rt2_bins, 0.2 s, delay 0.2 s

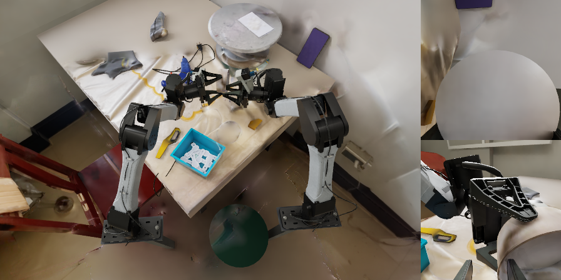R 468 -59 152, 26 96 -8, 97 -26 -2, 35. L 504 -37 147, 14 -99 7, 5 7 100, 89. Camera -121 28 870, 47 -1 -88, -7 -100 -2

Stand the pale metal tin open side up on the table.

0 129 130 128 127 128 128 160 128 128 128 128 128 128 121
